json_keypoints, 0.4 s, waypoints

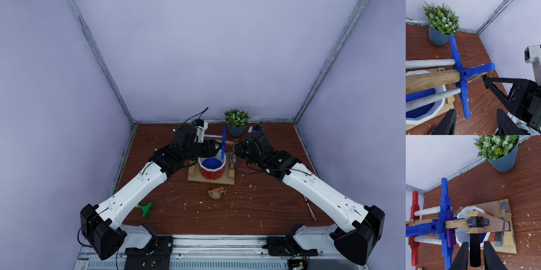R 334 -87 275, 73 28 -62, -11 -85 -51, 21. L 312 17 319, 53 -71 -47, -40 -70 60, 50. Camera -104 50 895, 64 3 -77, 1 -100 -3
{"right": {"points": [246.1, -120.4, 349.6, 336.5, -69.7, 285.7, 332.1, -104.3, 265.0]}, "left": {"points": [248.4, 102.3, 375.1, 298.0, -6.9, 340.0, 326.2, 41.8, 298.3]}}

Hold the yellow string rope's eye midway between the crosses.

{"right": {"points": [215.0, -144.1, 369.5, 306.2, -88.3, 308.3, 300.2, -136.5, 280.8]}, "left": {"points": [248.4, 102.3, 375.1, 298.0, -6.8, 339.8, 326.0, 41.7, 298.3]}}
